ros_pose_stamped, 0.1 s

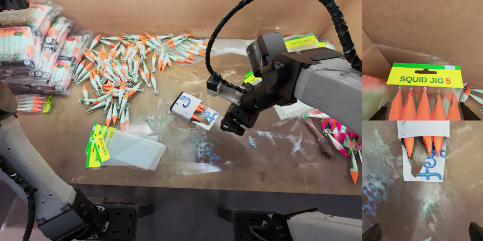R 286 -124 94, 14 26 -95, 87 -49 -1, 93. L 578 512 234, 81 16 -56, 20 -98 1, 69. Camera 56 -1 549, 42 4 -91, 4 -100 -2
right_pose: {position: {x: 0.2864, y: -0.1244, z: 0.0943}, orientation: {x: -0.853, y: -0.499, z: -0.128, w: 0.079}}
right_gripper: {position: 0.0926}
left_pose: {position: {x: 0.5779, y: 0.5123, z: 0.2345}, orientation: {x: -0.879, y: -0.093, z: -0.465, w: 0.045}}
left_gripper: {position: 0.0687}

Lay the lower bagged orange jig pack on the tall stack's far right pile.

right_pose: {position: {x: 0.2863, y: -0.1244, z: 0.0944}, orientation: {x: -0.853, y: -0.499, z: -0.128, w: 0.079}}
right_gripper: {position: 0.0932}
left_pose: {position: {x: 0.5824, y: 0.5159, z: 0.2127}, orientation: {x: -0.884, y: -0.098, z: -0.454, w: 0.042}}
left_gripper: {position: 0.0640}
